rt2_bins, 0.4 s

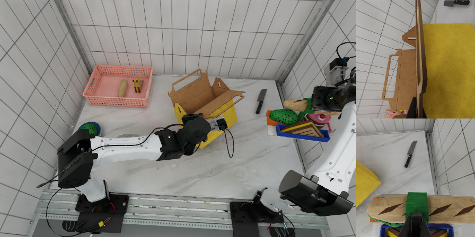R 278 -422 373, 61 -11 -78, -13 -99 4, 10. L 292 -66 238, 90 -29 -33, -42 -37 -83, 2. Camera -145 0 856, 56 3 -83, 5 -100 1

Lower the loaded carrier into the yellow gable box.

0 129 124 129 128 128 127 255 95 126 117 152 103 113 255
